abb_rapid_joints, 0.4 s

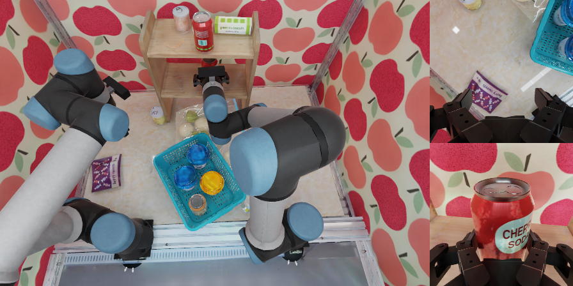R joints -161 -73 122 -206 -106 6, 583 -30 288, 93 3 -36, 4 -100 0, 63. L joints -204 -116 116 -89 -89 18, 334 305 300, -2 2 -100, -67 -74 -1, 85. Camera -104 -21 967, 47 -1 -88, -6 -100 -1
T_ROB_R: MoveAbsJ [-160.9,-73.2,121.8,-206.5,-105.6,6.2], vmax, fine, tool0;
T_ROB_R: g_MoveTo 62.7;
T_ROB_L: MoveAbsJ [-204.1,-115.5,116.2,-89.2,-89.1,18.1], vmax, fine, tool0;
T_ROB_L: g_MoveTo 85.0;

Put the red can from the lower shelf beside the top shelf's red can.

T_ROB_R: MoveAbsJ [-159.0,-77.8,125.1,-205.2,-107.7,7.0], vmax, fine, tool0;
T_ROB_R: g_MoveTo 52.0;
